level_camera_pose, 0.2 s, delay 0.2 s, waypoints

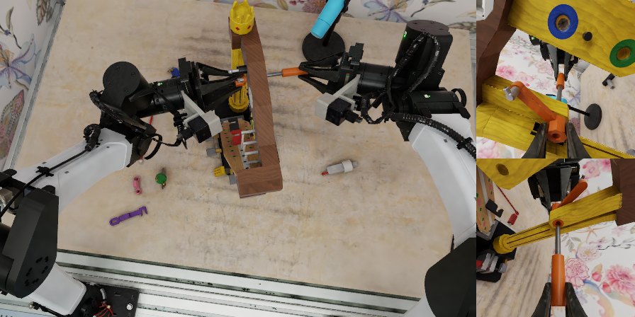R 118 530 301, -93 21 29, -6 -89 46, 14. L -9 531 281, 98 -4 21, 12 92 -38, 19. Camera 764, -1 97 25, 100 1 0
R530633325407521529494411546014 L498633320598496521512592462019

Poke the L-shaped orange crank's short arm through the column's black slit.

R529632325407521530494411545000 L498633321598495521513592462000
